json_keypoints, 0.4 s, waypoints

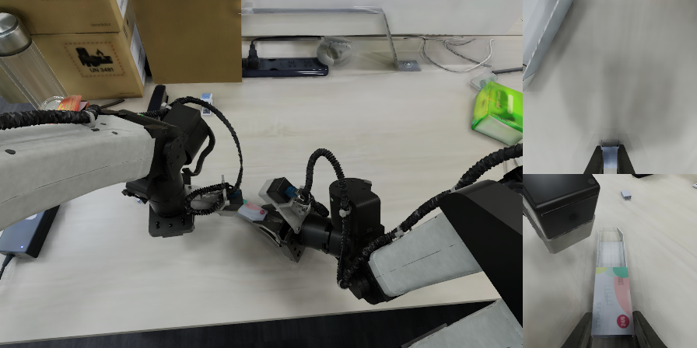R 270 -50 18, 50 74 -46, 83 -56 -1, 31. L 269 103 13, 0 1 -100, -100 -7 0, 11. Camera 44 1 543, 52 -9 -85, -9 -99 5
{"right": {"points": [210.4, -138.9, 72.6, 248.7, -36.0, 17.9, 291.0, -64.6, 17.6]}, "left": {"points": [269.5, 102.3, 133.0, 254.0, 102.1, 13.0, 284.9, 104.3, 13.0]}}

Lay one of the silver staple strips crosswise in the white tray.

{"right": {"points": [210.3, -139.0, 72.5, 249.9, -36.9, 17.9, 289.7, -63.7, 17.7]}, "left": {"points": [264.7, 101.2, 174.8, 265.5, 90.2, 54.6, 290.6, 96.6, 57.0]}}
